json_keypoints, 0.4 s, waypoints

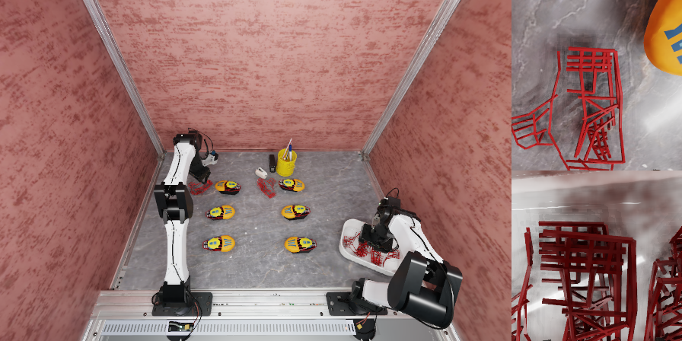R 190 -387 62, 3 -3 -100, -48 -88 2, 54. L 479 303 99, 3 0 -100, -65 -76 -2, 51. Camera -113 59 888, 63 -1 -77, 0 -100 1
{"right": {"points": [186.1, -383.1, 182.1, 207.5, -355.0, 61.7, 172.3, -419.6, 62.8]}, "left": {"points": [474.8, 303.3, 219.3, 455.9, 275.8, 98.7, 501.8, 330.1, 100.0]}}

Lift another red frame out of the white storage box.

{"right": {"points": [193.3, -385.5, 167.1, 212.1, -366.8, 46.9, 185.7, -415.3, 47.9]}, "left": {"points": [475.0, 303.3, 219.2, 455.8, 275.3, 98.6, 502.5, 330.6, 100.0]}}
